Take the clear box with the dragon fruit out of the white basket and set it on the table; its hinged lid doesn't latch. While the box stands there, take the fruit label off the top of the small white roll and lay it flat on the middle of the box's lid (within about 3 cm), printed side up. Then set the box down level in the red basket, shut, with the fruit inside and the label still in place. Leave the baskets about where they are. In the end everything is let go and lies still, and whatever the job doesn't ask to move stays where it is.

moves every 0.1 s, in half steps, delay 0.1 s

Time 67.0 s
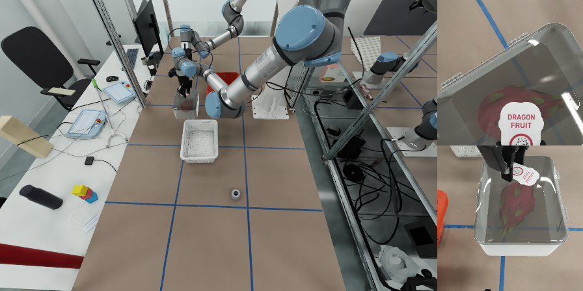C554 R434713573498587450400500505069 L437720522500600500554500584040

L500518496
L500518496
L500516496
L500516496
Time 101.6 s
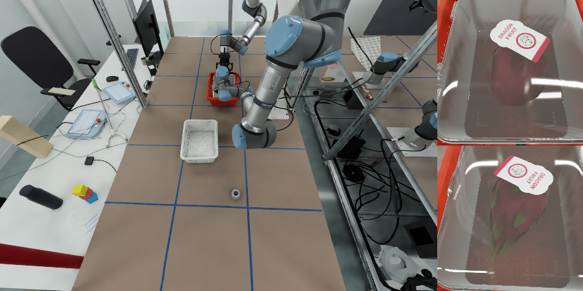C554 R506732595497589455400500506070 L503730536503589545600500494001

R501506494 L500510504
R501506494 L500508504
R501504494 L498508504
R501504494 L498506504
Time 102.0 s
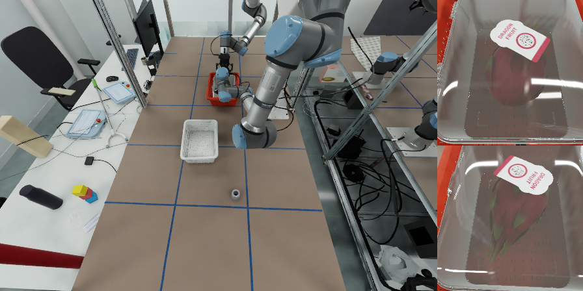C554 R506733595497589455400500506070 L503732536503589545600500494001

R501504494 L498506504
R501504494 L500506504
R501502494 L500504504
R501502494 L500504504
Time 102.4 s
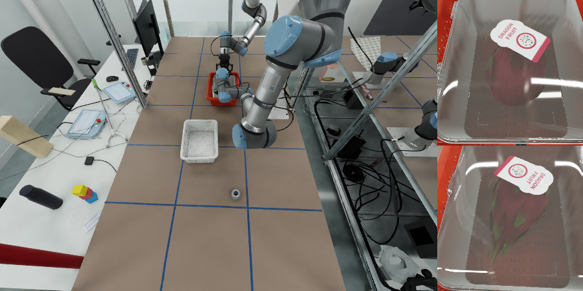C554 R506734595497589455400500506070 L503733536503589545600500494001

R501502494 L500504504
R501504494 L500506504
R501504494 L500506504
R501502494 L500506504
